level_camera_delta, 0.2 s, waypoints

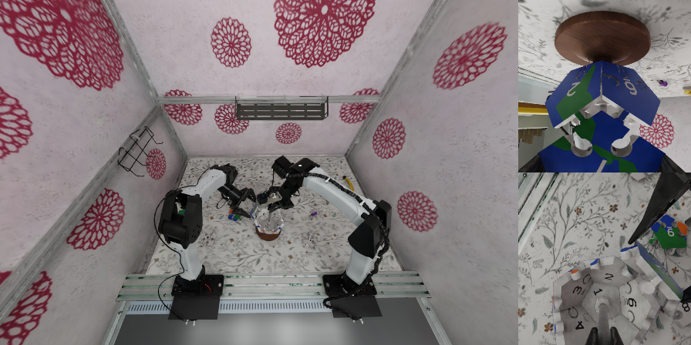R 48 602 300, -49 84 -25, -43 1 90, 10. L -32 659 332, 72 62 -32, 41 0 91, 79. Camera 799, 0 77 64, 100 0 0

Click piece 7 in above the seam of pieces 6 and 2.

R505511502499501495490 L509502495501499499459
